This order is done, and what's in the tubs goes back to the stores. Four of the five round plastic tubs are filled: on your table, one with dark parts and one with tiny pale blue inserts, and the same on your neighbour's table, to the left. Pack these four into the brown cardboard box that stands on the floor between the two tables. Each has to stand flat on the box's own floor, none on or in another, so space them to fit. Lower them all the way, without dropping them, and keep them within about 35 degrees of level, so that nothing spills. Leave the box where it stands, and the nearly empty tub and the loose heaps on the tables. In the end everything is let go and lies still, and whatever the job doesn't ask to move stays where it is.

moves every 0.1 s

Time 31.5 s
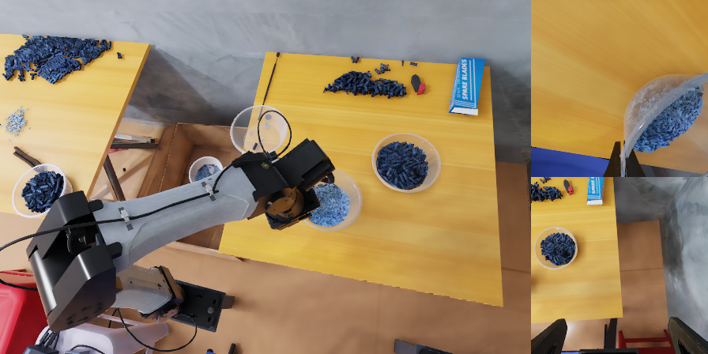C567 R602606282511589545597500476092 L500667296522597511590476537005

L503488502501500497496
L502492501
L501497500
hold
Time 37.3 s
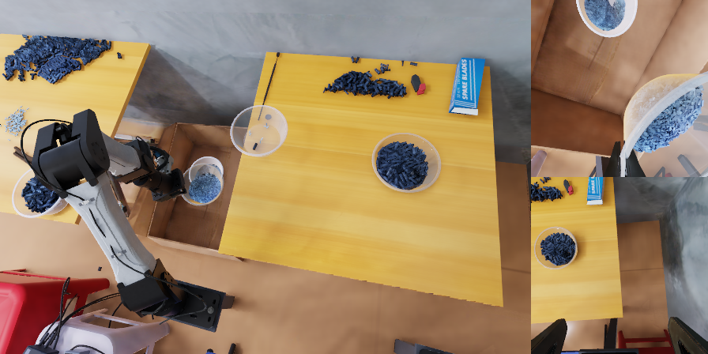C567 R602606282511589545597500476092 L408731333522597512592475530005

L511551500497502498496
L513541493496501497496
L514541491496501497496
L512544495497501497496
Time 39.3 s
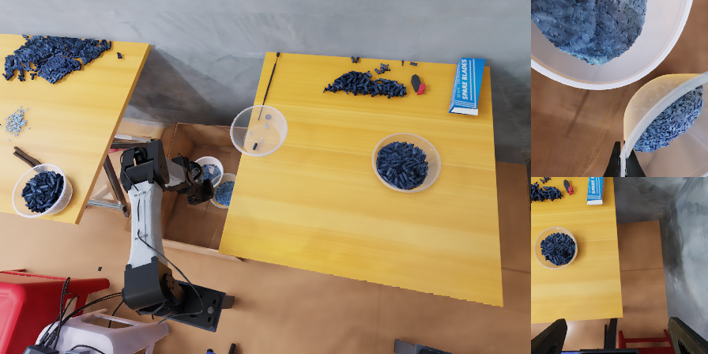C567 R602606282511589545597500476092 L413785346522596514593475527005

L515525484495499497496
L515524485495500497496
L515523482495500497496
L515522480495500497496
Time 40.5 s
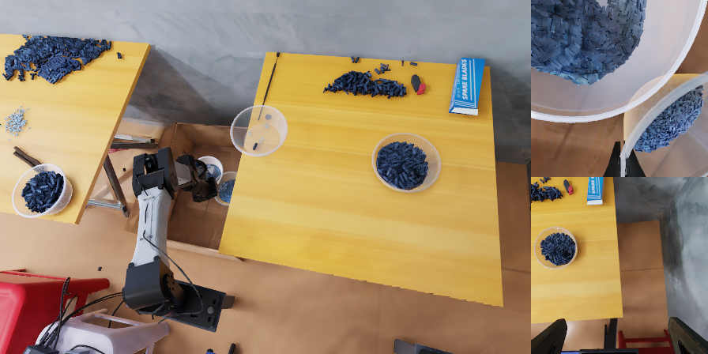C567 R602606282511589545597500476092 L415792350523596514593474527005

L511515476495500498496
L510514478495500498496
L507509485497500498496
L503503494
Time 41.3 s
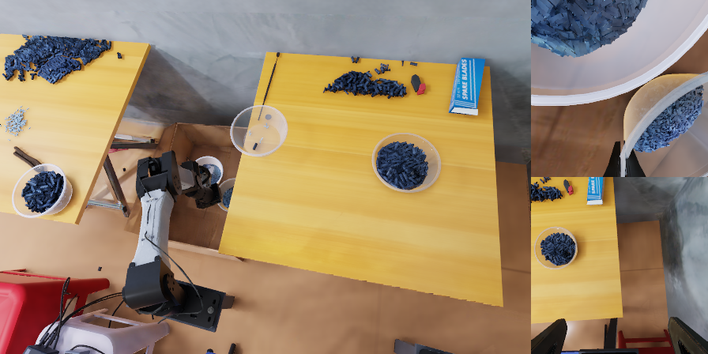C567 R602606282511589545597500476092 L418795344525596510592473528008

L500500499500500500522
L500500499500500500514
hold
hold
hold
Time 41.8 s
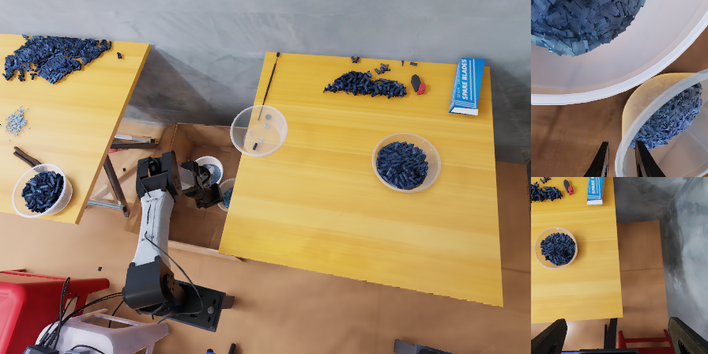C567 R602606282511589545597500476092 L418795344525596510592473528025

L498491505
L497481510
L496465515
L494449525
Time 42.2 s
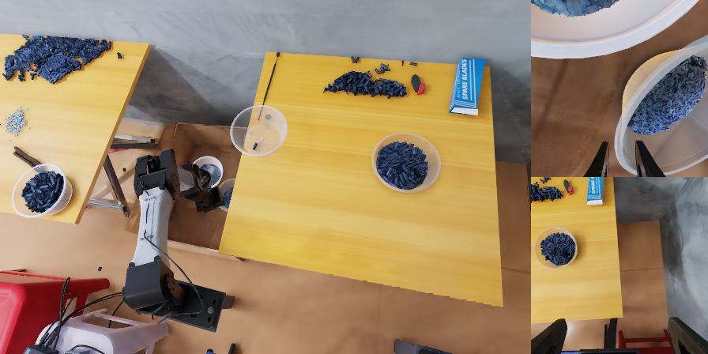C567 R602606282511589545597500476092 L420792340526596505592473530025

L489432529504501503508
L486423525505502504508
L479422513504505506506
L473425503503508508500
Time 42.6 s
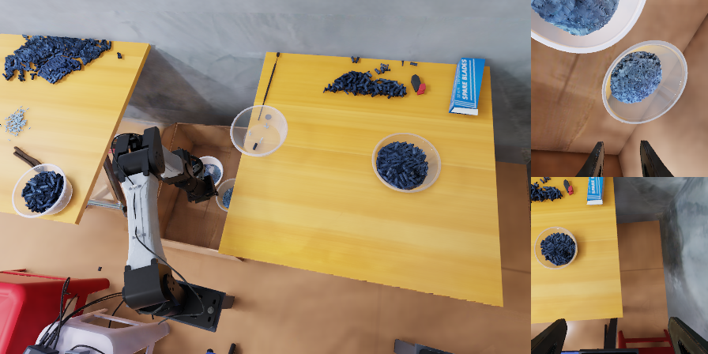C567 R602606282511589545597500476092 L418770342526597505593474528034

L466429495503511511500
L462430490502512512500
L461430488502513513500
L460430488502514513500
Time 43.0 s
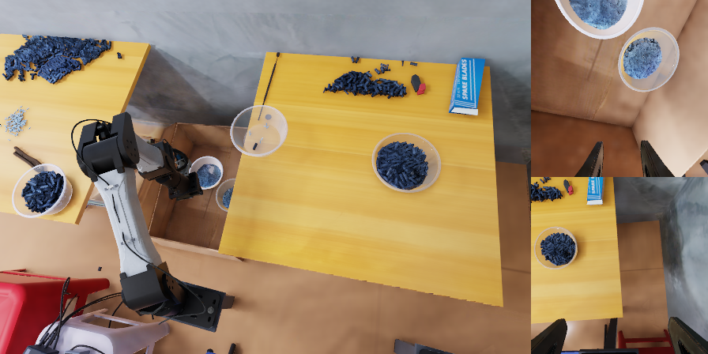C567 R602606282511589545597500476092 L410748336518598503596482519035

L460430487502515514500
L460431486502515514500
L460431485502515514500
L460431485501515514500
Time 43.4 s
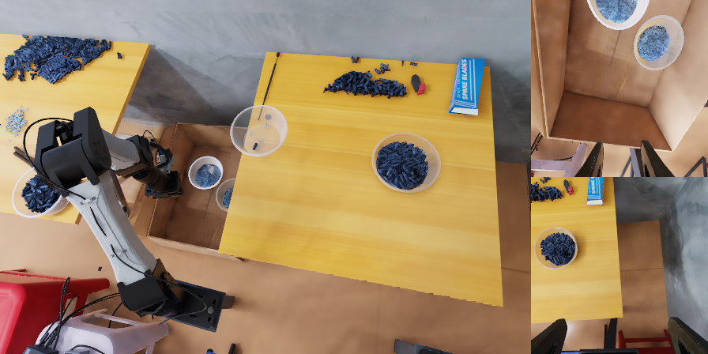C567 R602606282511589545597500476092 L401727329509600501599491508035

L460431484501514514500
L461430484502514514500
L461430483502514513500
L462431482502514513500
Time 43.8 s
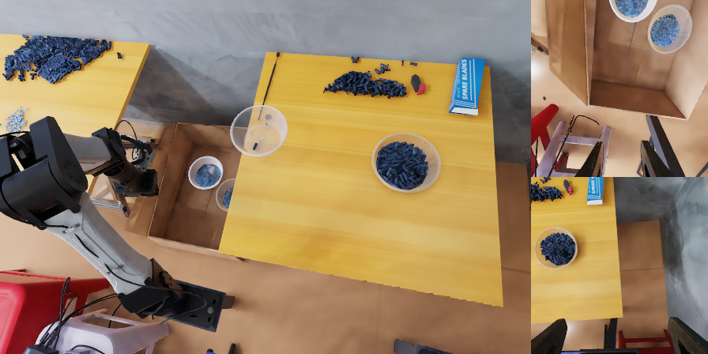C567 R602606282511589545597500476092 L391705323500600502600500497035

L460432482502514513500
L459434480501514513500
L454437480501514513500
L450438482502515513500
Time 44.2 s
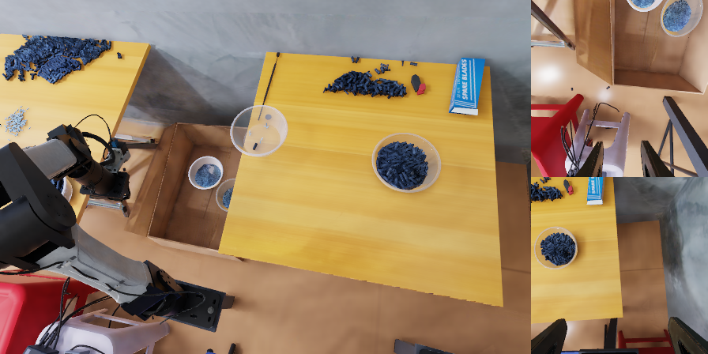C567 R602606282511589545597500476092 L381686314492600502599508487035

L441440486503515514500
L435440489504516515500
L447453493503513513500
L463467496501511510500
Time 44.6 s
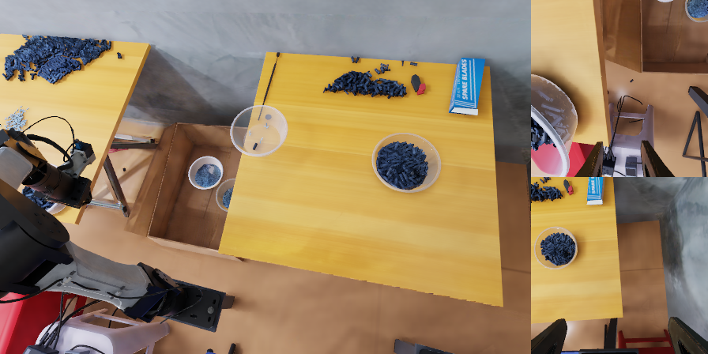C567 R602606282511589545597500476092 L365674309483598506596518478035

L476476499500509507500
L480479500501507506500
L480480500501504506500
L481481500501503505500
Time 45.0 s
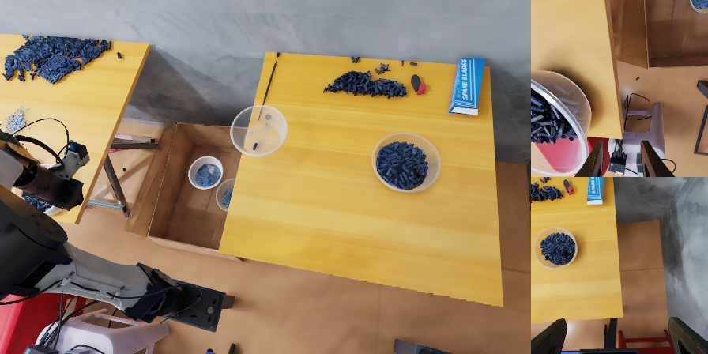C567 R602606282511589545597500476092 L361672308482598507594520472035

L481481501502503505500
L481482500502503505500
L485484500501502505500
L488485502501502504500
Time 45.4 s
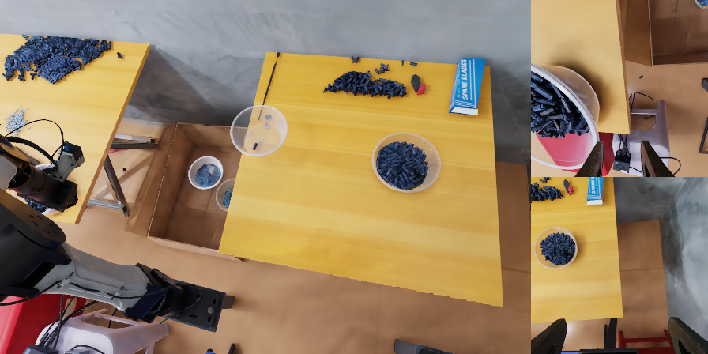C567 R602606282511589545597500476092 L359670307481598507593521471035

L489485503501501504500
L489486503502501504500
L490487502501501504500
L490487502501501504500
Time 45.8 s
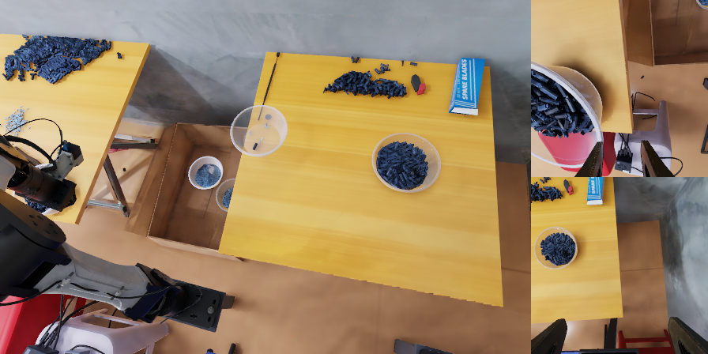C567 R602606282511589545597500476092 L358669308480598508593522470035

L491488502501501503500
L494492500
L497495499
L499497499
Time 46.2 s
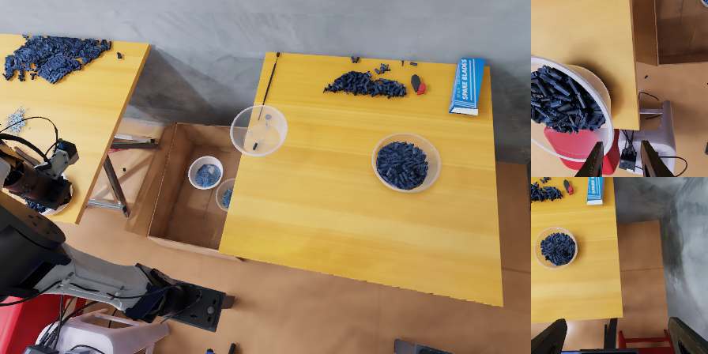C567 R602606282511589545597500476092 L356668308478597508592523470035

L499497500
L499497500
L499497500
L500498500
hold
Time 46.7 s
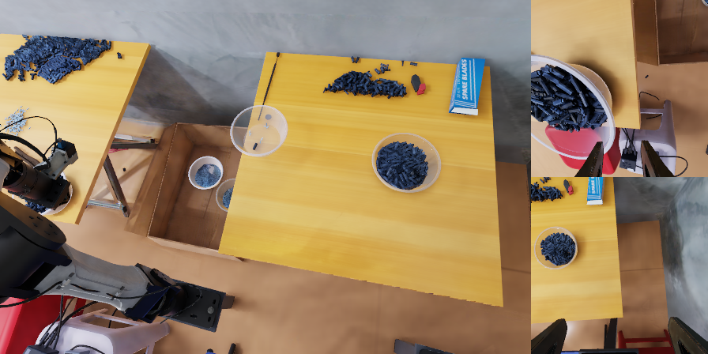C567 R602606282511589545597500476092 L356667308478597509592524470035

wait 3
L498508502
L496515504
L495523504
L497532501
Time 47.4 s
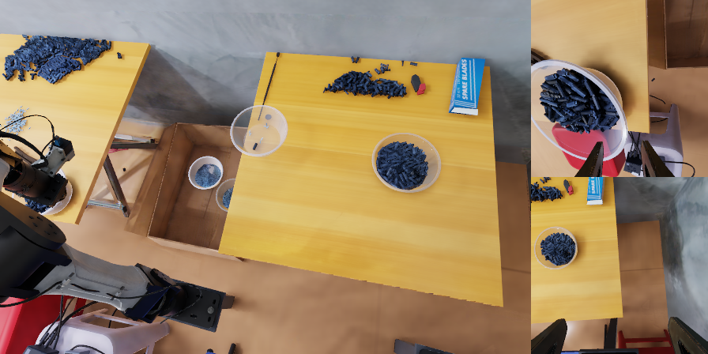C567 R602606282511589545597500476092 L353667311473596512591529471035

L500537497496499496500
L504539493495499495500
L506535492495500495493
L506531492495500495493
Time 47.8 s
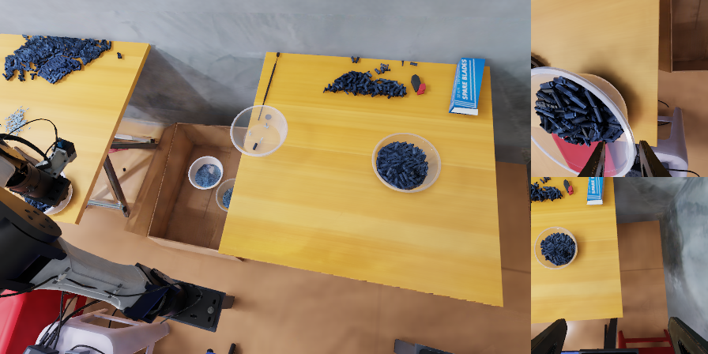C567 R602606282511589545597500476092 L351671312473595513591530471030

L506527492495500495490
L507524492496500495493
L507522493496500495492
L506521493496500495495
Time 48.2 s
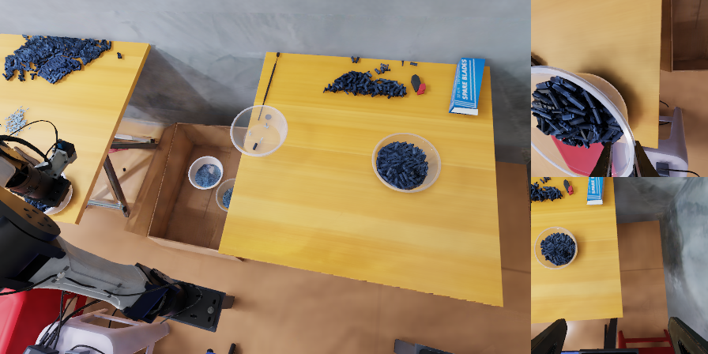C567 R602606282511589545597500476092 L351672311473596512591529471019

L506521494496500495493
L506520494496500495495
L505519494496500495495
L504518495496500496500
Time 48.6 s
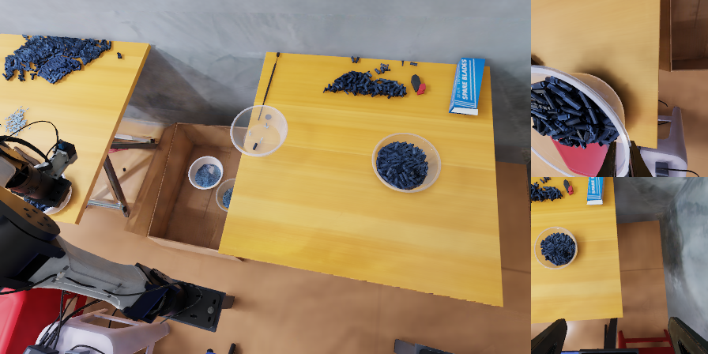C567 R602606282511589545597500476092 L351672311474596511591529471011

L504517495496500496500
L503516496497500496500
L503516496497500496500
L502515496497500496500
L502515497497500496495
L502514497497500496495
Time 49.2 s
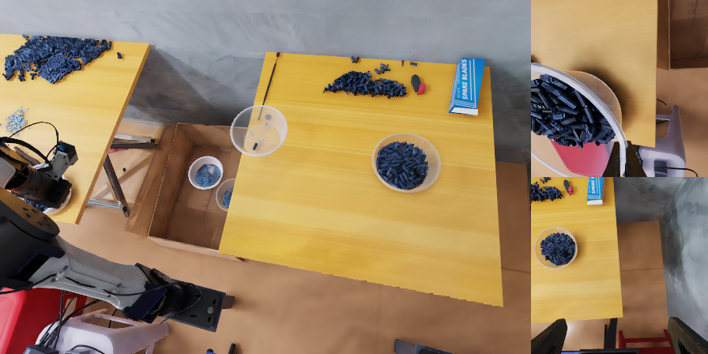C567 R602606282511589545597500476092 L351673310475596511592527471005

L503507498497500497494
L504501498498500497495
L506491497498500498500
L508481497
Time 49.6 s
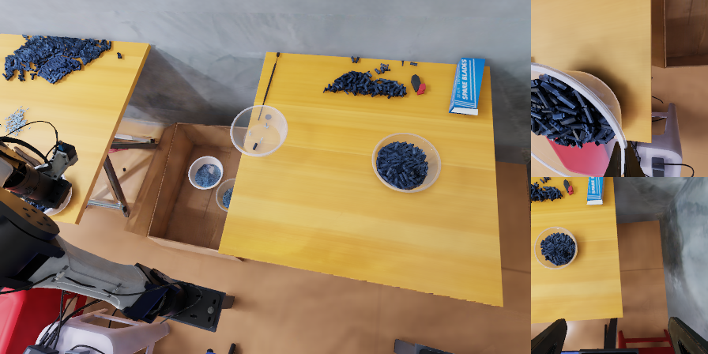C567 R602606282511589545597500476092 L353672309478597508593524470004

L507477499
L504474502
L497477508504500504496
L493479510505500505496
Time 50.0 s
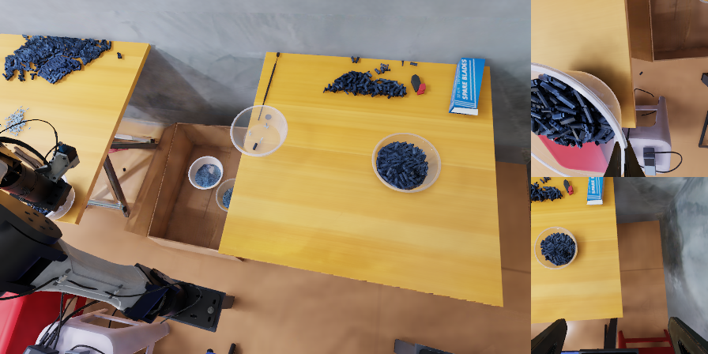C567 R602606282511589545597500476092 L356669306482598505593519470004

L493482511505500505496
L494484510504500504496
L495485509504500504496
L494485509504500504496
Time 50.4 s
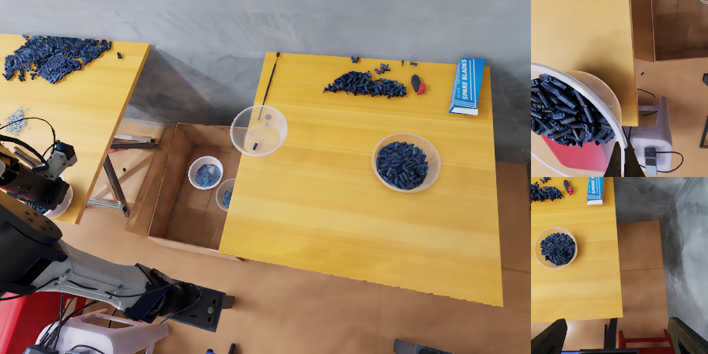C567 R602606282511589545597500476092 L355668307481598505593520470004

L495488508504500504496
L497491507503500503496
L499496505
L499499503
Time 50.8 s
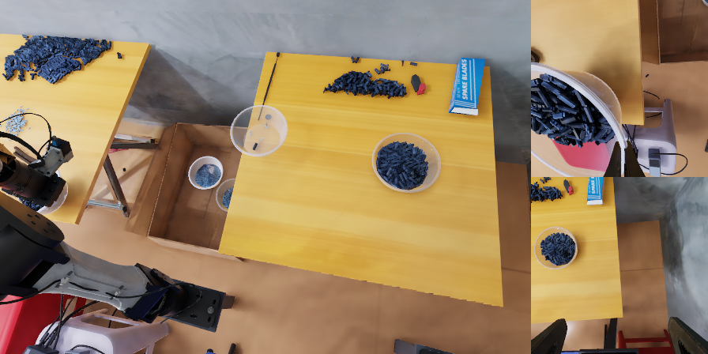C567 R602606282511589545597500476092 L355665308478597508592523470004

hold
hold
hold
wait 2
L514498499
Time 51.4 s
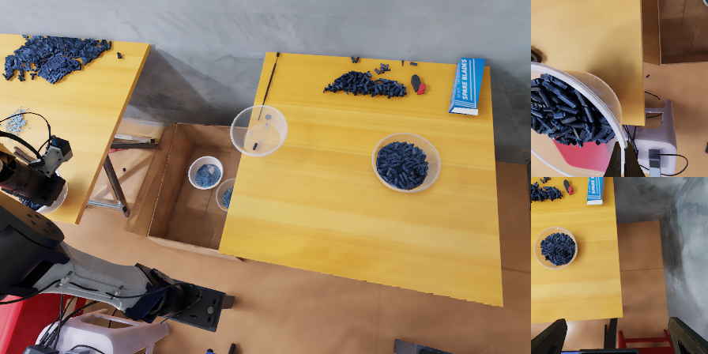C567 R602606282511589545597500476092 L354665309478597508593524471004

L528495497
L541494495
L549500489
L551507484496498497496
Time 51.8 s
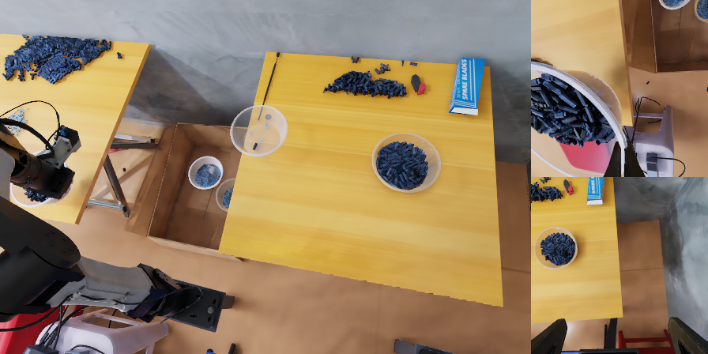C567 R602606282511589545597500476092 L365658312475596514591529470004

L539513482494497497496
L537514483494497497496
L539514483494497498496
L547515482494497498496
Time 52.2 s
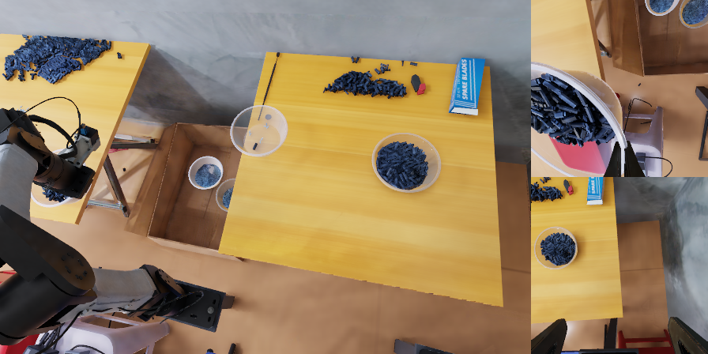C567 R602606282511589545597500476092 L378658312475596515591528469004

L536514482494497498496
L533519483493496498496
L534524482493496499496
L543528482492497499496
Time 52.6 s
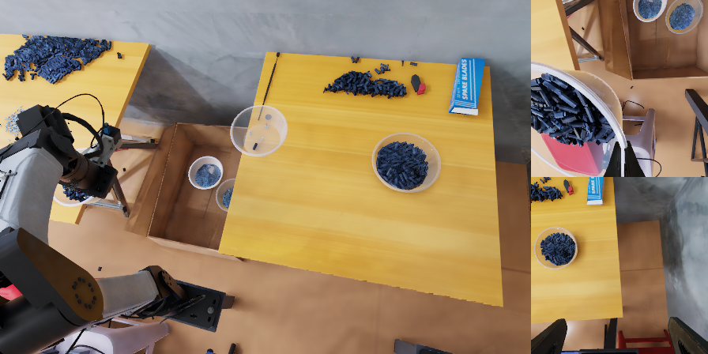C567 R602606282511589545597500476092 L390659312477596515591527469004

L531524482493497499496
L524529484494495500496
L522536484493495501496
L528544484492496501496
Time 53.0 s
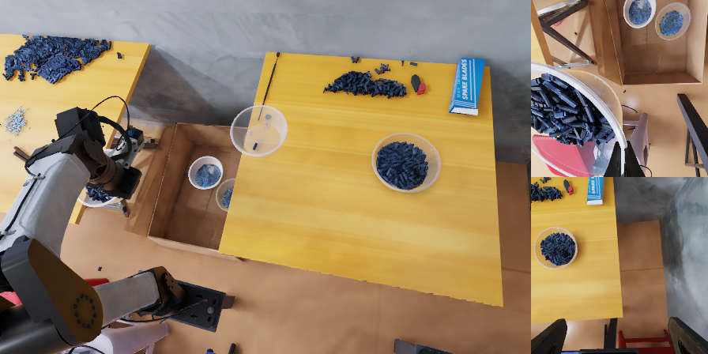C567 R602606282511589545597500476092 L400665313477596517591527469004

L520538482492496501496
L512543482491496502496
L507550483490496502496
L509559482489497502496
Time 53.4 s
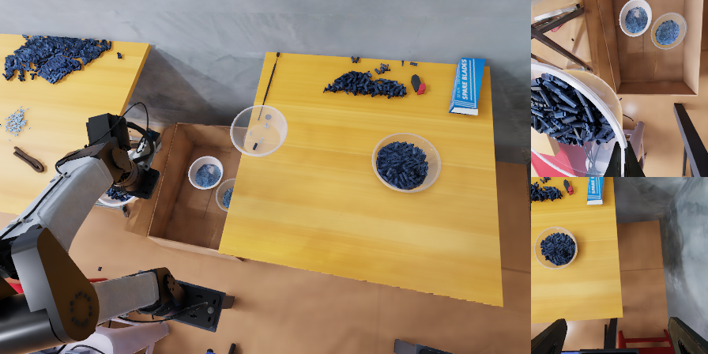C567 R602606282511589545597500476092 L405671316477595521592528472004

L507551476487497502496
L506551475487498502496
L504552479489498503496
L505559479489498503496
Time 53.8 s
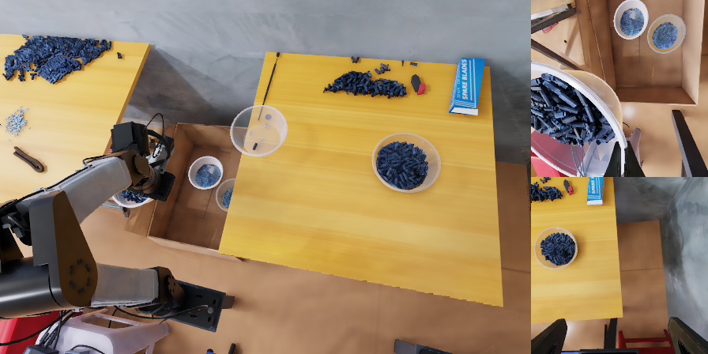C567 R602606282511589545597500476092 L409685319478595521592528472004

L504550472487498503496
L502550469486498503496
L501551474488498504496
L502558475489499504496
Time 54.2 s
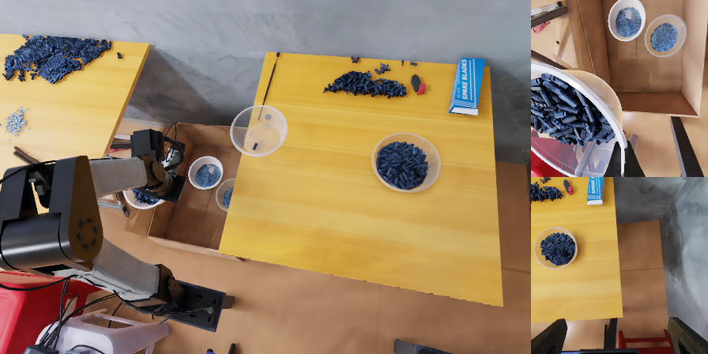C567 R602606282511589545597500476092 L411697322478595521592527473004

L501548468487499504496
L500548464486499504496
L499550469488499504496
L499557471488499504496
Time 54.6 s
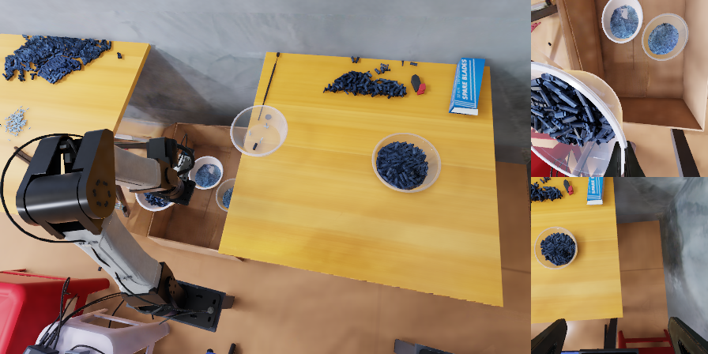C567 R602606282511589545597500476092 L413709323478596520592527473004

L498546466486499504496
L498543471488499504496
L497543481492499505496
L498550484492500505496
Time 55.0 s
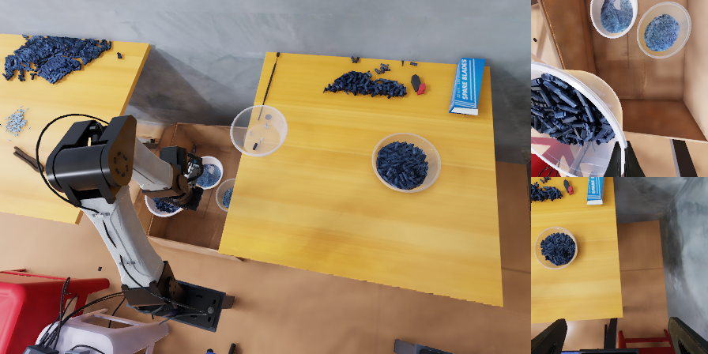C567 R602606282511589545597500476092 L414722323479596518593526472004

L497541476490499505496
L495542472490499505496
L495544475491499505496
L495551478491500505496
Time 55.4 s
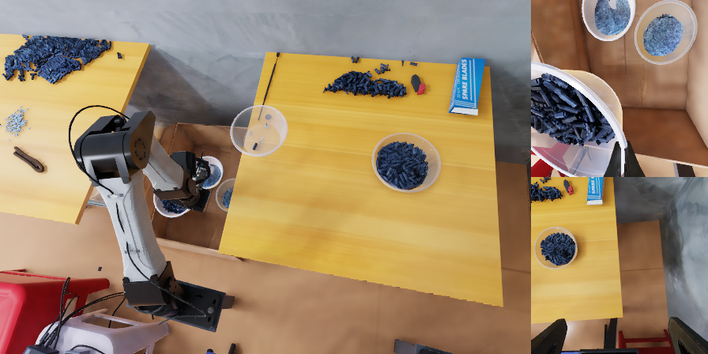C567 R602606282511589545597500476092 L415734325478596518593526473004

L495541472490500505496
L495541470490499505496
L495544471490499505496
L495551474491499505496
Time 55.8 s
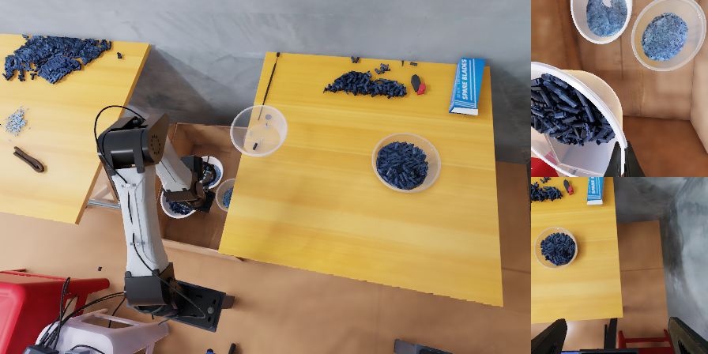C567 R602606282511589545597500476092 L415746327478596518593526473004

L494540469490500505496
L493540467490500505496
L492544469490500505496
L492552471491500505496
